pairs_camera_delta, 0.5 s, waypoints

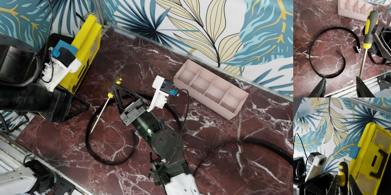R -72 -21 471, -63 -77 9, 13 1 99, 15. L -167 14 466, 56 13 82, 74 36 -57, 48. Camera 748, -1 -42 -91

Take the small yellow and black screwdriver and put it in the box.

R: position x=+3 y=+15 z=+15 rotation rx=-2.2 ry=+0.0 rz=+0.6 grip=-15 | L: position x=+27 y=+19 z=-1 rotation rx=-4.0 ry=+3.3 rz=+0.7 grip=-1
